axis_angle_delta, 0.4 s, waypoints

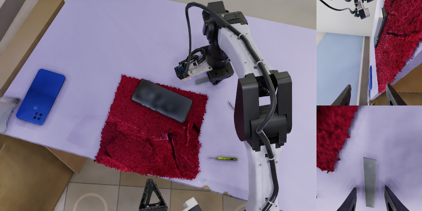R 448 -166 11, -2 0 -100, 96 27 -2, 40. L 128 14 55, 100 9 -5, -4 -11 -99, 51. Camera -6 2 946, 36 -1 -93, -2 -100 0

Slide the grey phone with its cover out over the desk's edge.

right position: 0.1 0.0 0.0; rotation: -0.44 -0.56 -0.70 0.3; gripper: 4.0
left position: 0.5 0.8 -3.0; rotation: 0.74 -0.35 -0.57 6.8; gripper: 5.0
